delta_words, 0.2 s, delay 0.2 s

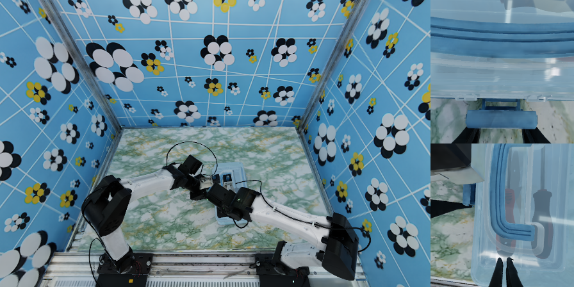R 45 759 298, -7 91 41, 99 3 12, 5. L -39 828 385, 56 83 4, 10 -2 -99, 45. Camera 901, -1 77 63, 100 1 0

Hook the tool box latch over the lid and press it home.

R right 7 down 14 near 9 tipnear 3 tipright 2 close 1 L right 2 down 7 near 1 tipleft 1 close 12
